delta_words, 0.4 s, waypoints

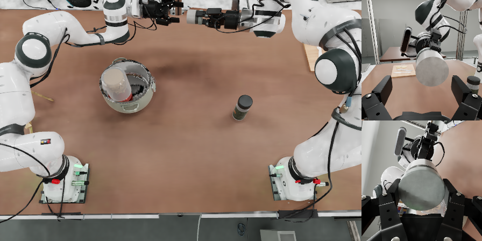R 81 809 830, -98 8 18, 14 94 31, 62. L 5 813 864, 98 -6 -20, -20 1 -98, 88. Camera 1148, 0 92 39, 100 0 0

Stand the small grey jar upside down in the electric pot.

R left 14 up 4 away 20 cw 1 tipleft 1 close 40 L left 1 tipaway 0 open 1
